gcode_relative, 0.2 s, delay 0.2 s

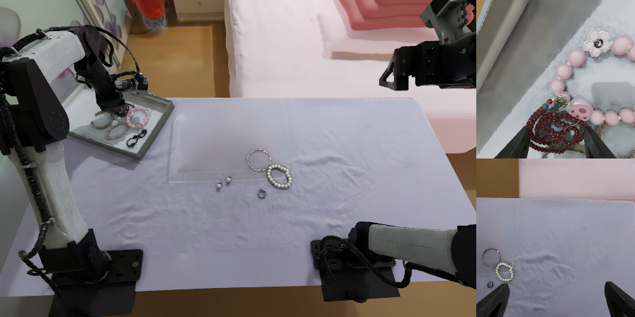R 281 -356 309, 50 -2 -87, 0 -100 2, 94. L 468 335 26, 3 -2 -100, -96 -29 -2, 52. Camera -32 -6 617, 45 -5 -89, -5 -100 3

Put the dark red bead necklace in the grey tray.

T2 G91 G1 X-0.6 Y-0.1 Z-0.6 A0.0 B0.0 C0.0 S73.1
